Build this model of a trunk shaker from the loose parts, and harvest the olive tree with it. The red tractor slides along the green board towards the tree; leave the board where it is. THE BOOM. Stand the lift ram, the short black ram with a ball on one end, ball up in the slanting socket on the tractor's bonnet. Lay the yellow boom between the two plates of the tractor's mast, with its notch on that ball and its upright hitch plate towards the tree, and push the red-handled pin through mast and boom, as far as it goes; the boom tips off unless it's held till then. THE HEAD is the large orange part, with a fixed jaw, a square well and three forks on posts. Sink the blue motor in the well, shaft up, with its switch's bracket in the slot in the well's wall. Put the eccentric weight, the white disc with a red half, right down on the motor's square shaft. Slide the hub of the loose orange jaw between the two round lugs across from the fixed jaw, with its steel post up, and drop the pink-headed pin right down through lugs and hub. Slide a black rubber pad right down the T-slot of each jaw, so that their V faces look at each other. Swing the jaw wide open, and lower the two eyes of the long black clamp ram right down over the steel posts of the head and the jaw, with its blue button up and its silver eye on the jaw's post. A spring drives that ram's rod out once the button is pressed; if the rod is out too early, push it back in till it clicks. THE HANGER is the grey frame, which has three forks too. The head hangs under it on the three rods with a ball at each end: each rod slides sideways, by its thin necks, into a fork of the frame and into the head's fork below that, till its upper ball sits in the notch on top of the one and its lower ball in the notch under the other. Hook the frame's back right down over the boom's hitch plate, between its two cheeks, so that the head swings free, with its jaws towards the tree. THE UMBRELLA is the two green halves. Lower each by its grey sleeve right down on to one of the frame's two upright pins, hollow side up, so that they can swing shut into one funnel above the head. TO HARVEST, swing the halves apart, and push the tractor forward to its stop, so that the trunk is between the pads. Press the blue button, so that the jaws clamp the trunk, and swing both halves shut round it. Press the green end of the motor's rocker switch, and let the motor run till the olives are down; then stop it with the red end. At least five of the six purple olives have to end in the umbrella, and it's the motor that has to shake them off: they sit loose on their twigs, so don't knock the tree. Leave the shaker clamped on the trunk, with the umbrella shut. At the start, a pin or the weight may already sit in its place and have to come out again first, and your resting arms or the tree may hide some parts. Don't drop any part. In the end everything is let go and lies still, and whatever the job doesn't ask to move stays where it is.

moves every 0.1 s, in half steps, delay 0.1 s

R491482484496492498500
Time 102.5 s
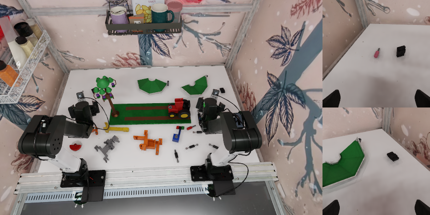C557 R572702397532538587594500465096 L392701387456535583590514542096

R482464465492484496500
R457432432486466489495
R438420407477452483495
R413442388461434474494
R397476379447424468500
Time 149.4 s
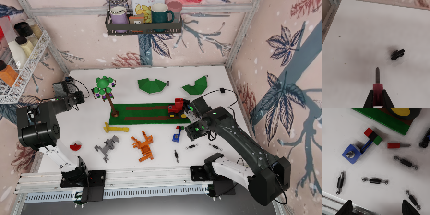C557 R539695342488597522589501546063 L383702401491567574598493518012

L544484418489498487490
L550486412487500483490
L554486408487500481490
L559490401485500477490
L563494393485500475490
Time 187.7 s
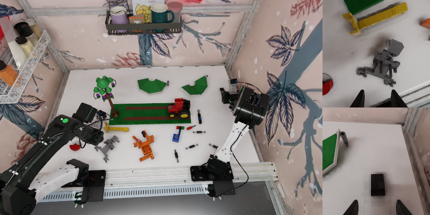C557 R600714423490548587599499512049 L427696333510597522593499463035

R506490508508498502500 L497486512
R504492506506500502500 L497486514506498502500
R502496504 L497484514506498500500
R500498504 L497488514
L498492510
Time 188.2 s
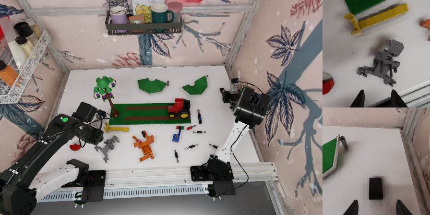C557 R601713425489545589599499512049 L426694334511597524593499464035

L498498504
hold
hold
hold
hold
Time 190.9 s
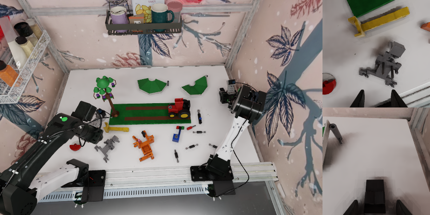C557 R601722430486547587599502515049 L426694334510597524593500464035

hold
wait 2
R500500500500500500465
R500500500500500500465
R500500500500500500481
R500500500500500500490
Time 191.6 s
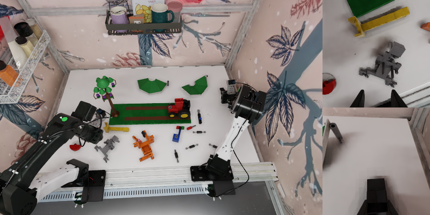C557 R600723430486548587599502515024 L426694334510597524593500464035

R500500500500500500490
R500500500500500500490
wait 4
R498472496
R496444490500502500490
R472418451490506504490
R452392416484510505490
R431384387476514507490
R427396381469518511490
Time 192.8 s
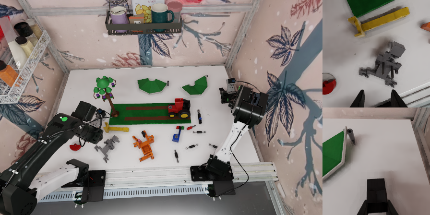C557 R593709420485552584599504515024 L426694334510597524593500464035

R422428370457524514490
R416454362447528518490
R410474354439530521490
R407482350433534523490
R405492348429538523490
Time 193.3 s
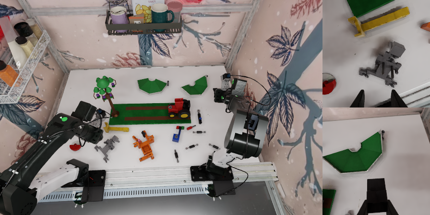C557 R573692399486569571599514505024 L426694334510597524593500464035

R403490349425540521490
R400484357427542519490
R402484359427546517490
R400490361425548517490
R400492363425550515490
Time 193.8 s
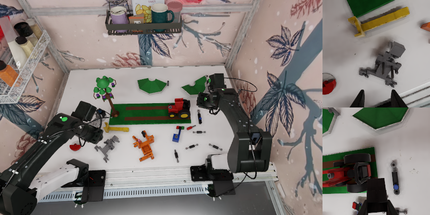C557 R545688377481590539596526486024 L426694334510597524593500464035

R396498375425550513490
R393506383425550511490
R387512395427548511490
R380510405431548511490
R369510420435546511490
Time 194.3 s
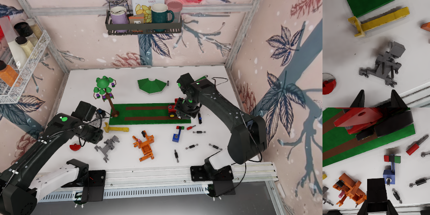C557 R518689357477597501589521459024 L426694334510597524593500464035

R363512432439542511490
R356518447445540512490
R354522459452536510490
R349528481461532510490
R346532499470528509490
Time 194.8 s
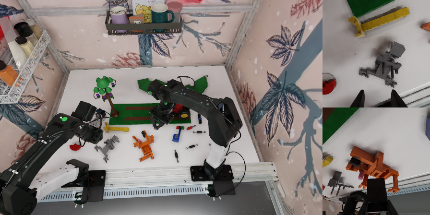C557 R488696347469591473580509441024 L426694334510597524593500464035

R374538506478522507490
R402540508484516503490
R448532502490512500490
R476522499492510498490
R494516498496508496490
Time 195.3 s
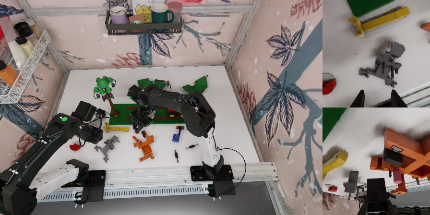C557 R468705347465587467576506435024 L426694334510597524593500464035

R500518496496506496490
R502526494496502494490
R506532490494502492490
R511528488494502492490
R512518491494502492490
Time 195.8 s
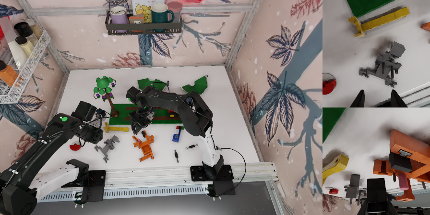C557 R466708348465587467575506434024 L426694334510597524593500464035

R512512491494502494490
R514508491496502494490
R514508491496502494490
R514508491496502494490
R512504493496502494490
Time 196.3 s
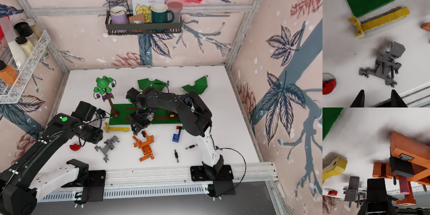C557 R467710347465587466575505434024 L426694334510597524593500464035

R508502494498502496490
R508500496
R506500496
R504498498
R502496500
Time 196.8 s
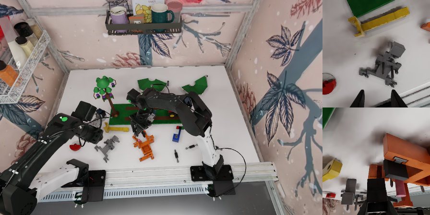C557 R467710347466587465575503434024 L426694334510597524593500464035

R502496502
R500496502
R500496502
R500496502
R500496502
R500496502
R500496502
R500496502
R498496500498502498490
R498496496494504494490
R498496494492506492490
R494498496492506492490
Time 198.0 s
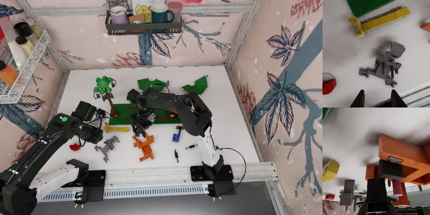C557 R468709346468588464574500433024 L426694334510597524593500464035

R496504496492504494490
R498510498494502494490
R498514500494502494490
R496514500496502496490
R494516502
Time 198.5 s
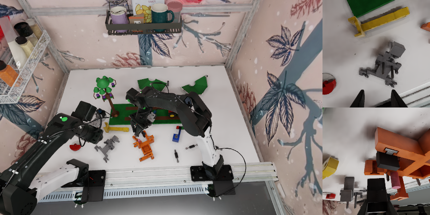C557 R468708346469588464573498432024 L426694334510597524593500464035

R496516500
R496512500
R498504502
R496498502
R496498502
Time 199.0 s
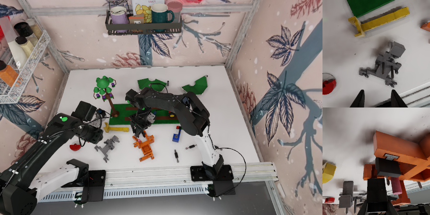C557 R468710345470588462572495431024 L426694334510596524593500464035

hold
hold
hold
hold
R500502500
R500504500
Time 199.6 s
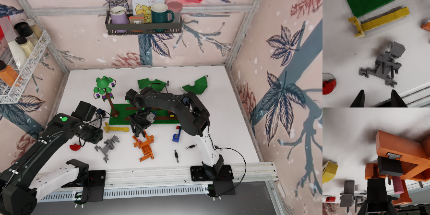C557 R467710346470588463572496431024 L426694334510596524593500464035

R500506500498500498490
R502508500
R502510500
R502508498
R502506500
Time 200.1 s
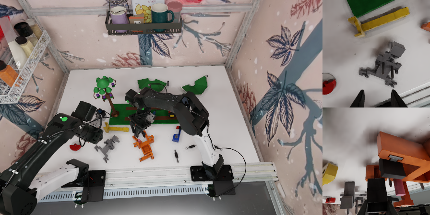C557 R467711346470588463572496431024 L426694334510596524593500464035

R502508500
R502510500496500498490
R502512500
R502512500
R502508500496500498490
R500508500
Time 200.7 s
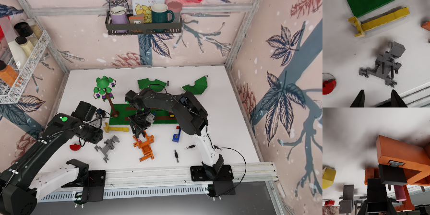C557 R467713346471588462572494431024 L426694334510596524593500464035

R502506500
R502506502
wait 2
R502506502
R502512502500500502490
R502516502
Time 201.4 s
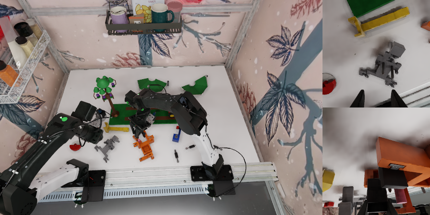C557 R467714346471588461572493431024 L426694334510596524593500464035

R504522500502500502490
R504526498502500504490
R504526498
R504516500
R504508500
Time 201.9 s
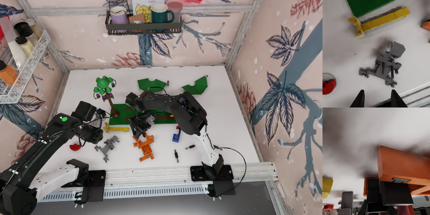C557 R467717346470588462572495431024 L426694334510596524593500464035

R504504500
R504504500
R504504498
R506504498
R506502498
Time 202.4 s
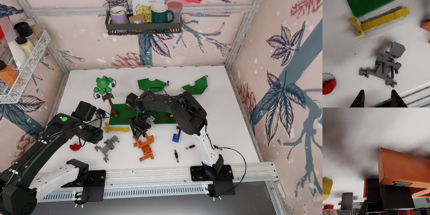C557 R467717345470587462572495431024 L426694334510596524593500464035

R506502500
R506502500
R504500500
R504502500
R504502502
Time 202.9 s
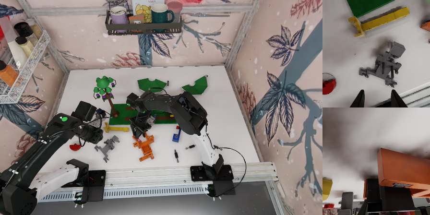C557 R467718345468587462572496431024 L426694334510596524593500464035

R504500500
hold
R502500500502496498490
R500500498502490498490
R500500498502486498490
R498500496502484498490
R496500498500488498490
R496502496498492498490
R496502496498496498514
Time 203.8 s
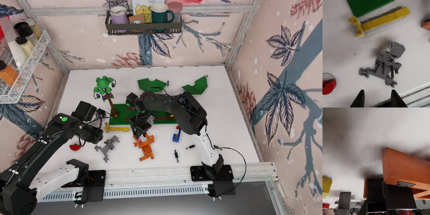C557 R468717346471588462577498436024 L426694334510596524593500464035

R496502496498496498513
R496502496496498498509
R494500498
R494498498
R494498498
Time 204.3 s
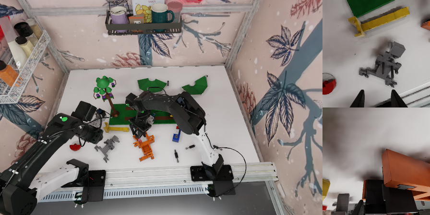C557 R468718346473588461577496437035 L426694334510596524593500464035

R496498498
R496498498
R498490502500500504500
R500482504502502504500
R502472506504502506500
R504460508504502506500
R505442512504502506500
R507424516504502508500
R507428516506502508500
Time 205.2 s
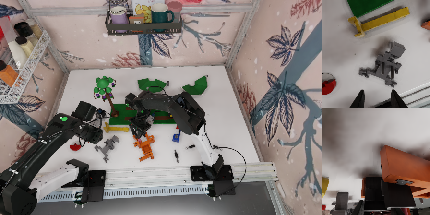C557 R467715345473588460578495437035 L426694334510596524593500464035

R507442512506502508500
R508462508504502506500
R506472510504504504500
R504472510504504506500
R503472512504504506500
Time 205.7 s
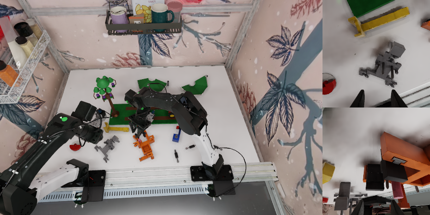C557 R468711346473588461578496437035 L426694334510596524593500464035

R504474510504502506500
R502482506
R500494500
hold
hold
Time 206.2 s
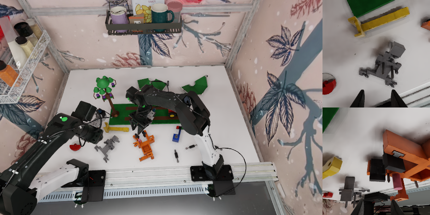C557 R468708347470588463577500436035 L426694334510596524593500464035

hold
R528478493502498498500
R557452487506496496500
R597430474512490495500
R625422470518488491500
R646434469525482485500
R653448473529478481500
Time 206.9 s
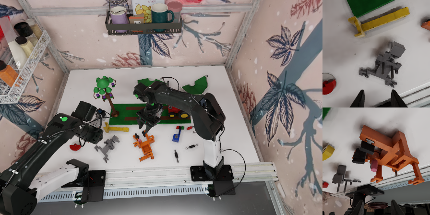C557 R484693343470590469580506440035 L426694334510596524593500464035

R659464483535472478500
R665472491539470474500
R668484506545464472500
R671492516547460470500
R671508536551458468500
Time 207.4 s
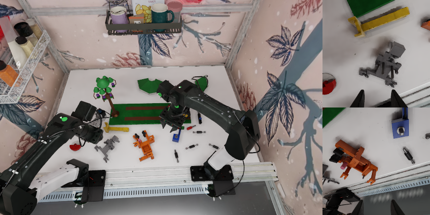C557 R514684340480597489589513456035 L426694334510596524593500464035

R666520552554454466500
R653540573554452466500
R638554590554450466500
R613568615551452470500
R592576630549454474500
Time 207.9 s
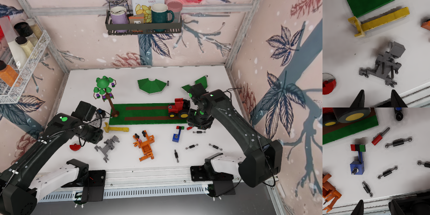C557 R545691349494599514597509477035 L426694334510596524593500464035

R567582647545460480500
R551588656539466484500
R531582650533472487500
R520570637528478491500
R511548611526486495500
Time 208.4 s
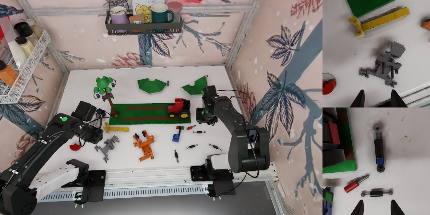C557 R556709370499596527600503495035 L426694334510596524593500464035

R508536590522490497500
R503520562518494499500
R502512542514496499500
R501508528510500498500
R501508520506500498500
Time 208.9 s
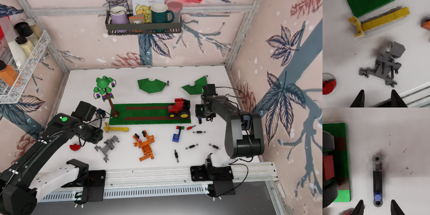C557 R557712380498594534600502499035 L426694334510596524593500464035

R501510514
R501512512
R502510510
R502508506
R502504502
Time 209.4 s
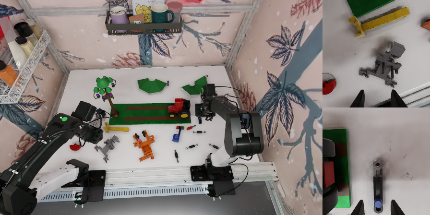C557 R557713381498593536600502499035 L426694334510596524593500464035

hold
R502502498
R502502496
hold
R502518498494500500500
R504532500490498500500
R504528500492498500500
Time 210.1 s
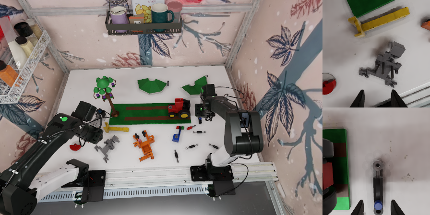C557 R557716381499594534600502500035 L426694334510596524593500464035

R504524504494498500500
R500518508496498500500
R500522508
R500514508
R500506510500500500500
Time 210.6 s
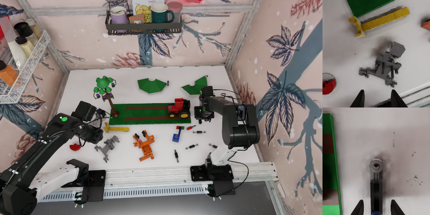C557 R557722381499596528600501500035 L426694334510596524593500464035

R500506510498500500500
R500512508
R500512510496500500500
R499508514
R499502514
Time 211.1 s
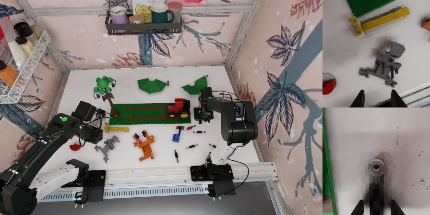C557 R557725381499597525600501500035 L426694334510596524593500464035

R499500512
R500500510
R500500508
R500500508
R500500508
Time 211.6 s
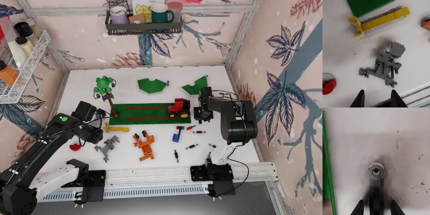C557 R557725381499597526600501500035 L426694334510596524593500464035

R500500506
hold
hold
hold
R500500498498500500473 L489490483500496500500
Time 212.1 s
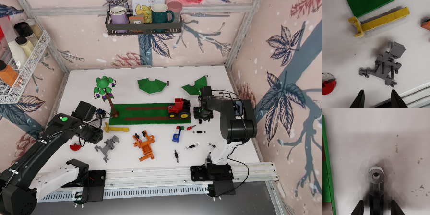C557 R557725382499596527600501500035 L426694334510596524593500464035

R500500498498500500473 L478480465500492500500
R498500498498500502486 L450470454500474500500
R500500496498500500493 L426464451498458502500
R500500496498500500493 L436482491496460502500
R500500496498500500493 L461506530492470502500
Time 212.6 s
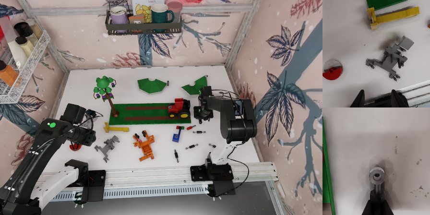C557 R557725383500596526600500500015 L417688330505595530599500483035

R498472490 L486520547492486502500
R499444486 L496518554498492500500
R489418443500496500490 L496504542508496500500
R478394409506494500490 L497494526510498500500
R462394376506490500490 L497494514506498500500
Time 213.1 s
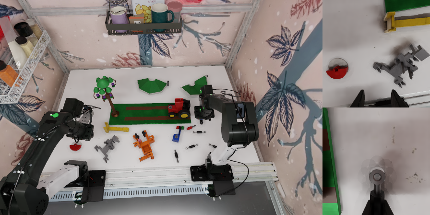C557 R557715377499596526600500501015 L415692336503597524599500489035

R449414352498486500490 L498496508
R437438345490486500490 L498496506
R431448345488488497490 L498496506
R418460354490490498490 L498496506
R414466364492492498490 L498496504
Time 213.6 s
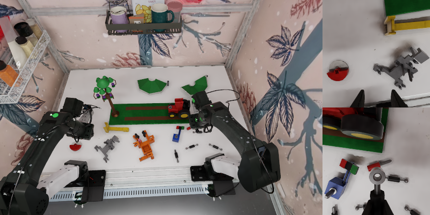C557 R539699351492596527598502521015 L415692337503597525599500489035

R405474386494498496490 L500498504
R396474405500502498490
R381480431504506502490
R372490444508508504490
R360498460508508506490
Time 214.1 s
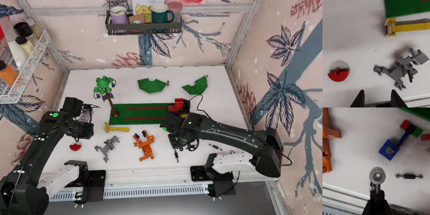C557 R515697328494598519593498538015 L415691337503597526599500489035

R345504471510504510490
R337510485509504514490
R332516488509502516490
R332522496509500516490
R330528500509500516490
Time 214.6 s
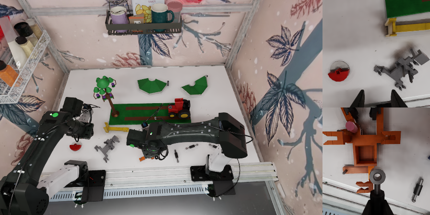C557 R485704322494598520591497541015 L415691337503597526599500490035

R352534507509500514490
R371538510507502512490
R425526511508502510490
R463514510508502510490
R492504510508502508490
